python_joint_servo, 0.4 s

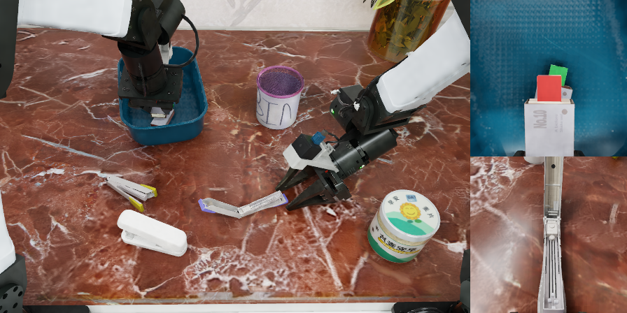R joints 18 116 51 -30 -58 -97, 223 -83 13, -30 80 -52, 93 36 3, 37. L joints -24 112 78 -39 -7 -18, 397 150 54, 30 -1 -95, -9 -100 -1, 30. Camera -164 24 571, 65 -2 -76, -1 -100 2
right.servo_j([0.307, 2.025, 0.887, -0.515, -1.020, -1.688])
right.gripper.move(0.037)
left.servo_j([-0.419, 1.960, 1.367, -0.686, -0.114, -0.310])
left.gripper.move(0.030)

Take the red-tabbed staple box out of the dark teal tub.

right.servo_j([0.306, 2.025, 0.884, -0.536, -1.014, -1.685])
right.gripper.move(0.038)
left.servo_j([-0.444, 1.736, 1.296, -0.803, -0.043, -0.100])
left.gripper.move(0.028)
